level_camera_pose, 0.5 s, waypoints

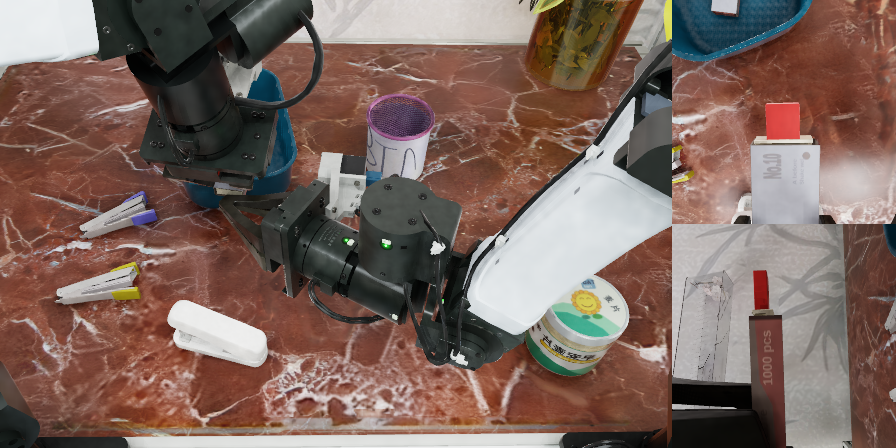R -89 403 364, -85 2 53, 2 100 -1, 0. L -93 386 387, 5 94 34, 99 1 -16, 31. Camera 571, 2 76 65, 100 -2 0
R478601341415502553502600499000 L477597347505594534599501484031

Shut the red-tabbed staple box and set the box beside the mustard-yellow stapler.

R493598341416503554502600499042 L475597341508594532597501475028
